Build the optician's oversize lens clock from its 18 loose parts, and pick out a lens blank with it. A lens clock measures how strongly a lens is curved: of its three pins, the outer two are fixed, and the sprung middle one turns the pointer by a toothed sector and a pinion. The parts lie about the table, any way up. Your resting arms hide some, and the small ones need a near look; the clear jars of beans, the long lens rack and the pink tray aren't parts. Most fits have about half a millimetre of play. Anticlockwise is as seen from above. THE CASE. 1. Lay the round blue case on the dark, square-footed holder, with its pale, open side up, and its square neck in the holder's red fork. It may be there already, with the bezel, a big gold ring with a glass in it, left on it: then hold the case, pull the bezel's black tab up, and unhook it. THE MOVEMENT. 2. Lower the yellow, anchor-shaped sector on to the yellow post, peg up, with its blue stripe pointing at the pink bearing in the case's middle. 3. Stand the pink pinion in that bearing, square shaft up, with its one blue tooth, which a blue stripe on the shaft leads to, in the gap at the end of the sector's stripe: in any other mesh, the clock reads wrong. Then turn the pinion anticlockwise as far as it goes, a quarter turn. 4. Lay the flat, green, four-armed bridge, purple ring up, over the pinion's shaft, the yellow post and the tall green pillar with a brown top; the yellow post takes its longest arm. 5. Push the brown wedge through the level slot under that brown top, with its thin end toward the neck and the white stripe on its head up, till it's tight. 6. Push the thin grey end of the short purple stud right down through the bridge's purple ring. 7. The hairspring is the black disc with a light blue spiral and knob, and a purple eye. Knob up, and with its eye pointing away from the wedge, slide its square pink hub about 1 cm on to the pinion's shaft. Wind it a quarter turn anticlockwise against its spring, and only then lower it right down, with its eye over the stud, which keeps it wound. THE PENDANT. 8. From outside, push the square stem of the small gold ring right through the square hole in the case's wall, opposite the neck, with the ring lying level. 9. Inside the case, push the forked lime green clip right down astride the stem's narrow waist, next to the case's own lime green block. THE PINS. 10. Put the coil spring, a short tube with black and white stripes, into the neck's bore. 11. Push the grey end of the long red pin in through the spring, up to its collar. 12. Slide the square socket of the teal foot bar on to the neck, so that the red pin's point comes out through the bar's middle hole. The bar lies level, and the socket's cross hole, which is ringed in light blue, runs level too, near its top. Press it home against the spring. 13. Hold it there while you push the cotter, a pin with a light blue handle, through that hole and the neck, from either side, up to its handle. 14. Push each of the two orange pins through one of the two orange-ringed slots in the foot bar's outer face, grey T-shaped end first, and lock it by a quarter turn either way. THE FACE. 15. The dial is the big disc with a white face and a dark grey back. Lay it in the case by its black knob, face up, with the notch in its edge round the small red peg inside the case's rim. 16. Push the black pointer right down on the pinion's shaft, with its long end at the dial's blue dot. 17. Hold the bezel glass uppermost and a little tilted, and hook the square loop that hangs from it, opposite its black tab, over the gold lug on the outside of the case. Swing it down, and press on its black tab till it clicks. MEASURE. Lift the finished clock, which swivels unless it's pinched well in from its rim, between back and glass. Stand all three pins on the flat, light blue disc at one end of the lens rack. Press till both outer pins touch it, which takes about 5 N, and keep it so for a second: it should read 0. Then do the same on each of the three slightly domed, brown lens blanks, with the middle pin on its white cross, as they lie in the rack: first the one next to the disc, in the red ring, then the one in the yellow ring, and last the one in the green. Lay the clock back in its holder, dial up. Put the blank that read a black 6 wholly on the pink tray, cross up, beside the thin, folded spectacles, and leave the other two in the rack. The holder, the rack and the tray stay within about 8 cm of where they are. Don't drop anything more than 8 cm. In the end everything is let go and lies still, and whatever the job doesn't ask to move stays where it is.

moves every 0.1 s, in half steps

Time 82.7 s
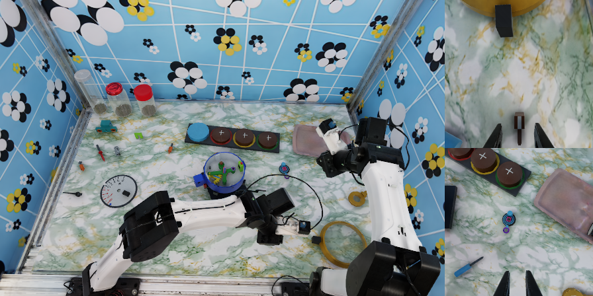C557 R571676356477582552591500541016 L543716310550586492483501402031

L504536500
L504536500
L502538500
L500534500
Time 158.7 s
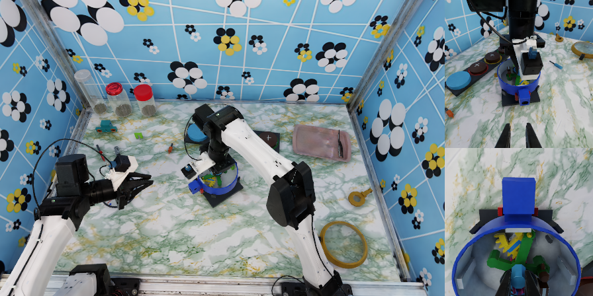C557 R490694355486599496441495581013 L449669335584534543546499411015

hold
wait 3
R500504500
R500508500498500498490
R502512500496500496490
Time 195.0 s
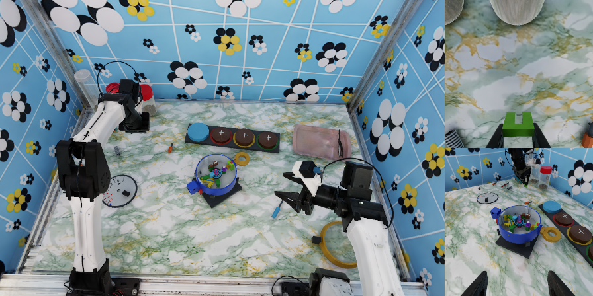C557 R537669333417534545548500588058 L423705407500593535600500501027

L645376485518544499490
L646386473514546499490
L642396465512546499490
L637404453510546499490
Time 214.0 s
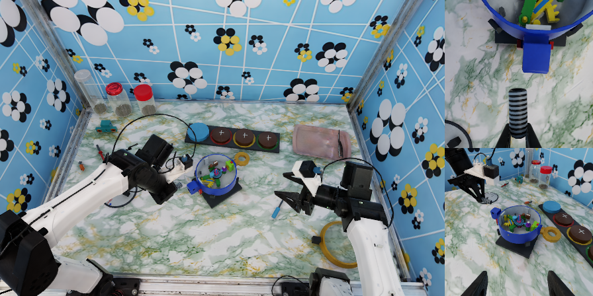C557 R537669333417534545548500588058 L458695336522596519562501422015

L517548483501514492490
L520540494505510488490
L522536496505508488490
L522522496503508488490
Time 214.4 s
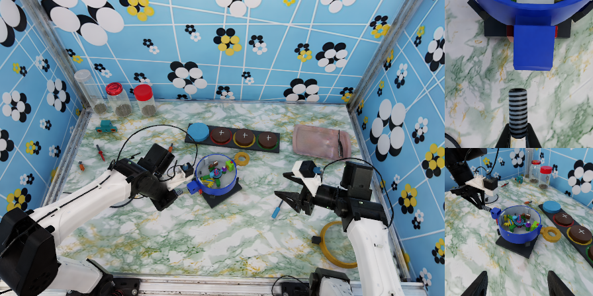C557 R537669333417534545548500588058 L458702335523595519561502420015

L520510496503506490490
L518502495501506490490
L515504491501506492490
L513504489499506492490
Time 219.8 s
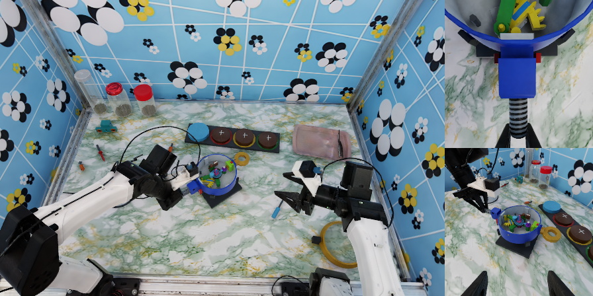C557 R537669333417534545548500588058 L464702337532592520558498418015

L503506508
L503506508
L503506508
L505504508
L503500508
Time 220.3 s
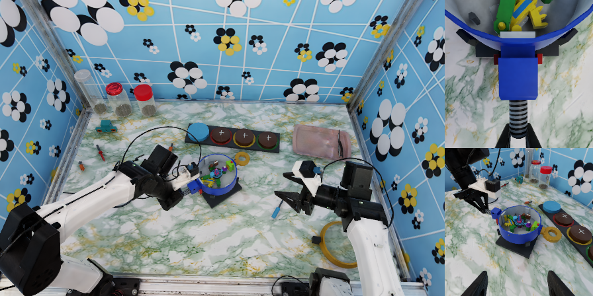C557 R537669333417534545548500588058 L464702337532593520558498418015

L502500506
hold
hold
hold
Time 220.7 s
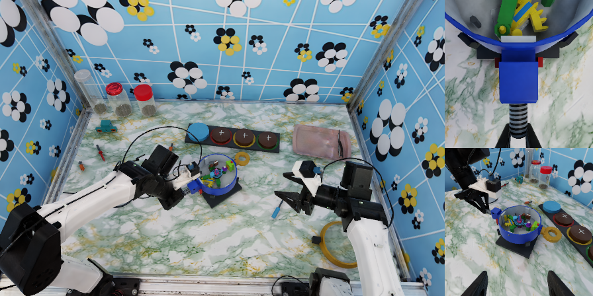C557 R537669333417534545548500588058 L464702337532593521558499419015

hold
L504500504
L511500507
L511498507
L511498509
L511498507
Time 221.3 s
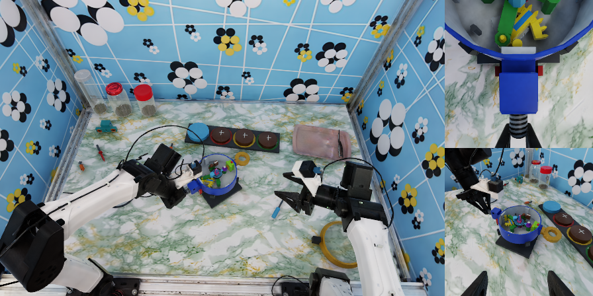C557 R537669333417534545548500588058 L466702339532592521558499419015

L511498507
L513498507
L513498509
L511498507
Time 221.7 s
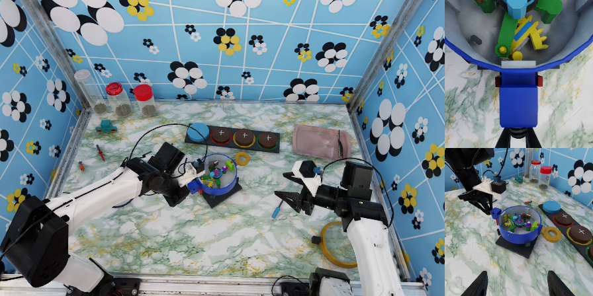C557 R537669333417534545548500588058 L468702340531593521558499419015

L506498504
hold
hold
hold
L500498500500500500514
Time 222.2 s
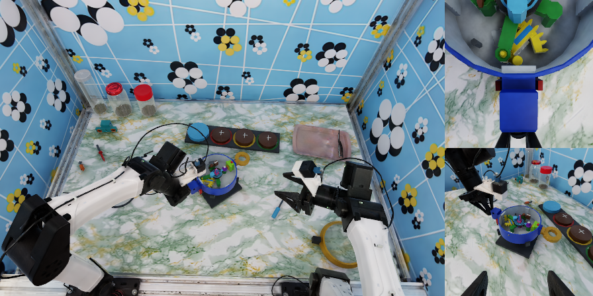C557 R537669333417534545548500588058 L469702340531593521558499419015

L500500500500500500506
hold
hold
L500502496
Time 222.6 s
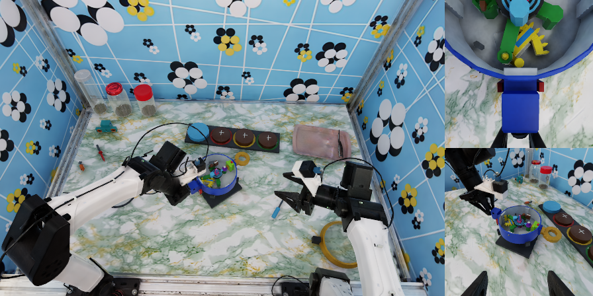C557 R537669333417534545548500588058 L469702341531592522558500419021

L498502496
hold
L500502496
L500502496
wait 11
L492482495
L485464489
L478440496500496498500
L474416506506492494500
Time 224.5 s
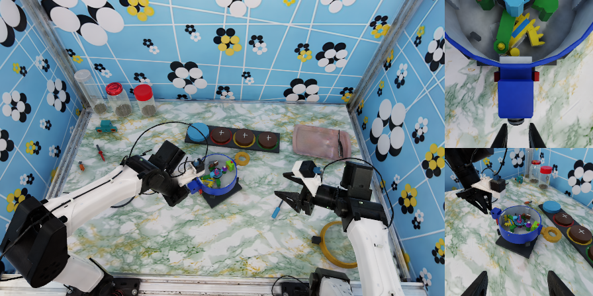C557 R537669333417534545548500588058 L467699339530593520559499419021

L459414543507474485500
L441426573507458481500
L419450598500440480500
L410466607498434478500
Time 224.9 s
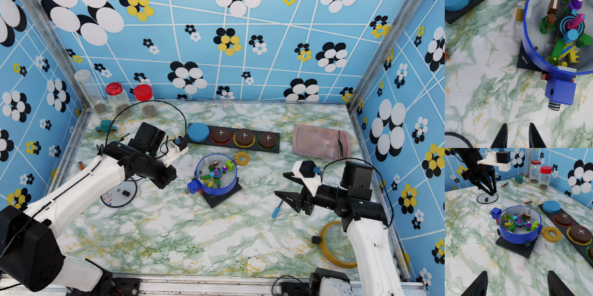C557 R537669333417534545548500588058 L457689351531590531576496435021

L400484606494430476500
L393496602492430477500
L387500597494432474500
L385498597498432474500
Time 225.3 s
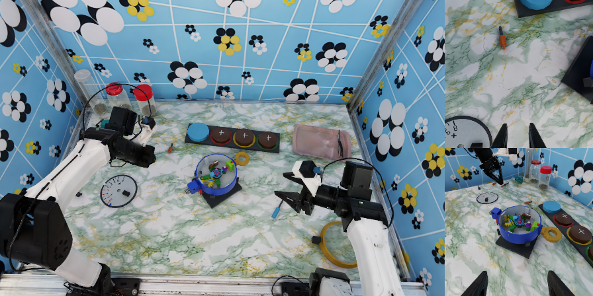C557 R537669333417534545548500588058 L438690366526590536594486469021

L378502587500434474500
L374506580500434476500
L369512568500436476500
L366516562500438478500
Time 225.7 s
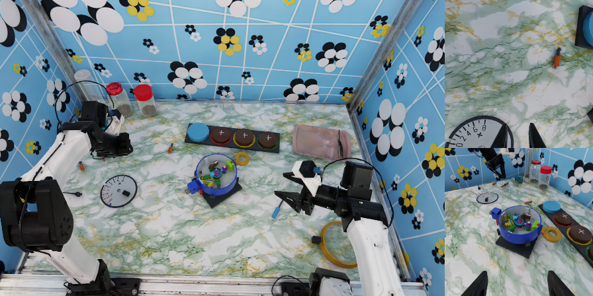C557 R537669333417534545548500588058 L416694376521589540597475505021

L363522551500438478500
L361528543498440478500
L366536528498444478500
L371542520496446478500
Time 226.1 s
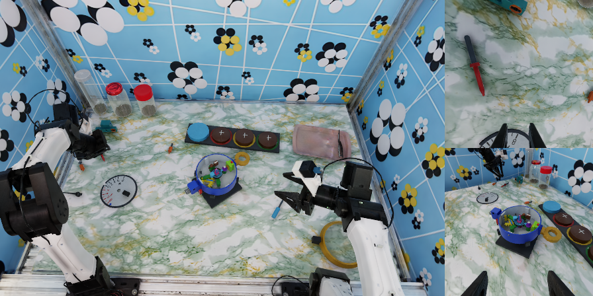C557 R537669333417534545548500588058 L396699380516589542589468534021

L405548513497458482500
L431552515497468486500
L466544523501482490500
L484534527506490494500
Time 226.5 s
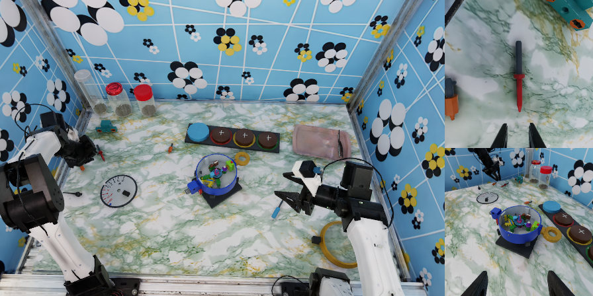C557 R537669333417534545548500588058 L383709379515591539577464553021

L492516527508496497500
L492502523508498499500
L493500515508498499500
L493500513506500500500
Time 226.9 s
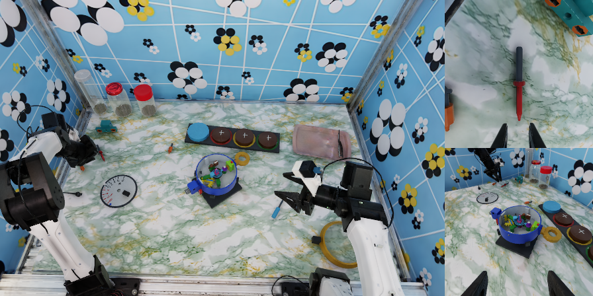C557 R537669333417534545548500588058 L383711381515590541576463554021

L495500510
L495502508
L497502508
L498502506
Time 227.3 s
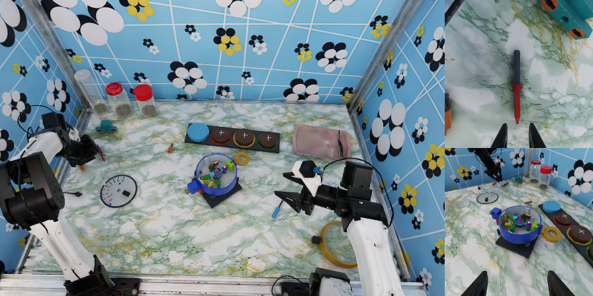C557 R537669333417534545548500588058 L383711382516589542576462553021

L498500504
hold
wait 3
L500512506
L501524512
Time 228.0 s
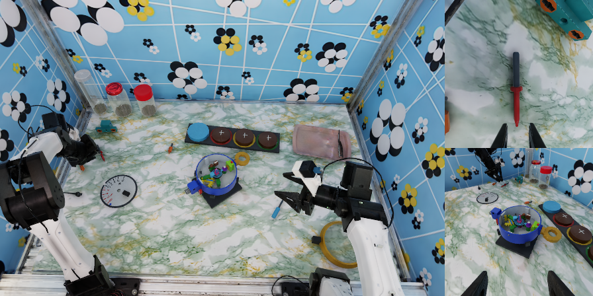C557 R537669333417534545548500588058 L382712383516589542576461553021

L501526512
L503524514
L501518514
L503516514
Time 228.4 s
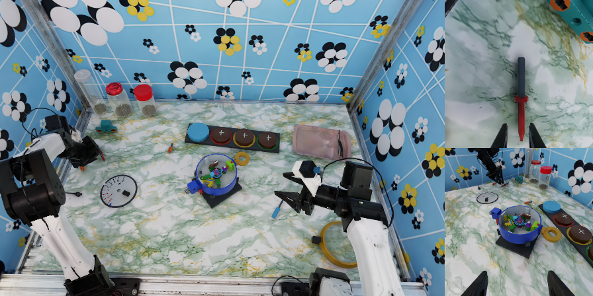C557 R537669333417534545548500588058 L382716384516589542575461553021

L503514512
L505512512
L505512512
L505514512
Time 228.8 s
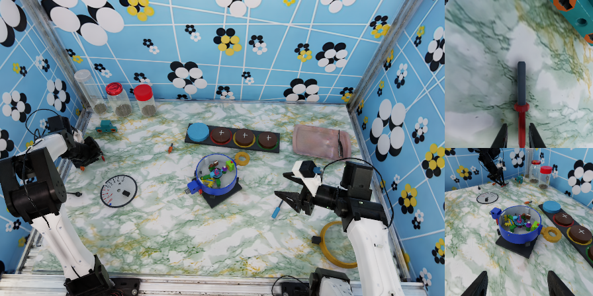C557 R537669333417534545548500588058 L382719385516589542575461553021

L505512510
L503506508
L502500504
hold
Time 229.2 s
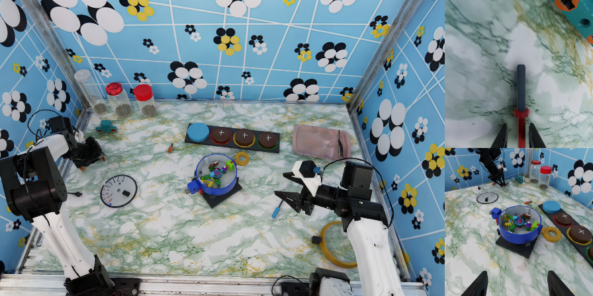C557 R537669333417534545548500588058 L382720386516589543575461553021

hold
hold
hold
hold
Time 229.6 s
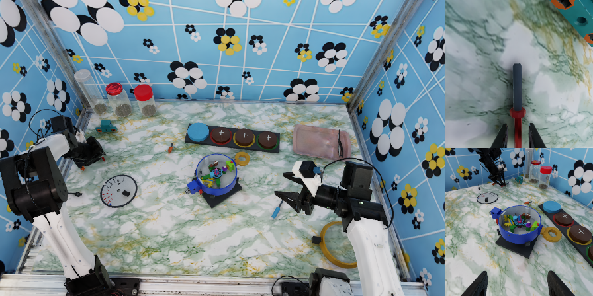C557 R537669333417534545548500588058 L383720386516589543575461553021

L496500500
hold
L498500500500498502479
L498500500500500502479
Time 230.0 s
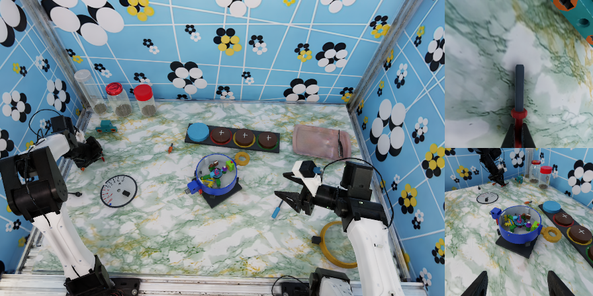C557 R537669333417534545548500588058 L383720386516589543575461553007

L500500500500500502493
L500500500500500500494
L500500500500500500494
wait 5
L502480498
L502458498
L522438494500508502494
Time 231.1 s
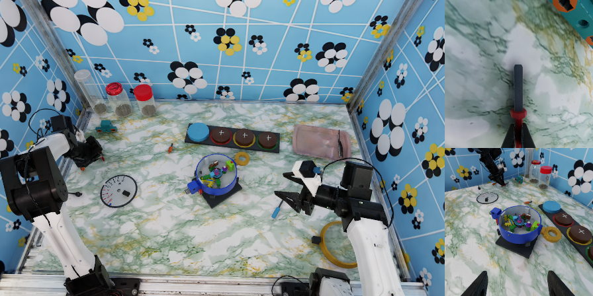C557 R537669333417534545548500588058 L383719387515589542575462554007

L543422491500518506494
L588418475501536510494
L620416465503550514494
L639422451505562518494
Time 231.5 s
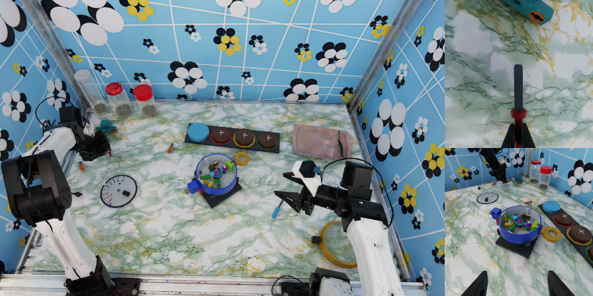C557 R537669333417534545548500588058 L396708386518589541585465539007

L643436433502566520494
L636450415500568522494
L627456408500570522494
L618460395502572522494
